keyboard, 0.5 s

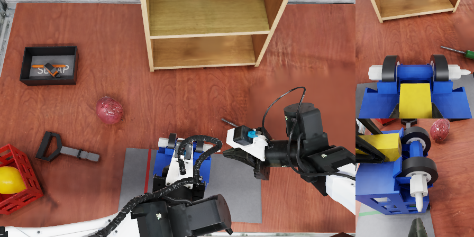R 119 732 207, -83 53 14, 19 4 98, 0. L 13 708 174, 11 61 78, 99 0 -15, 30. Camera 855, 0 93 37, 100 0 0

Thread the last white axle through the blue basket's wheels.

R> a3 r1 w1 L> x30
